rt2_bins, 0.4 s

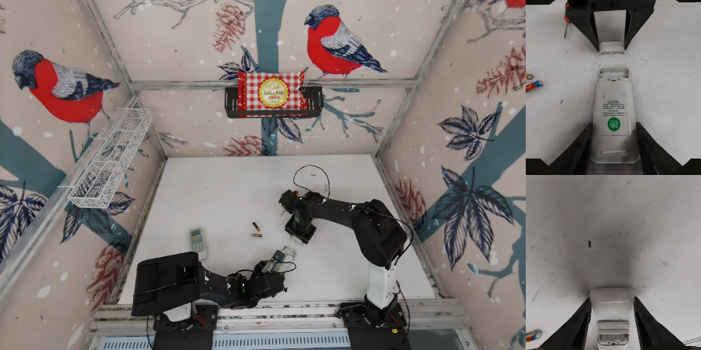R 272 -91 15, -1 -1 -100, -61 -80 1, 54. L 146 6 16, 59 -48 -65, -63 -78 -1, 54. Camera -117 55 875, 64 -1 -77, -1 -100 0

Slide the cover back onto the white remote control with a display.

0 110 133 134 135 125 127 138 128 128 128 128 128 128 146
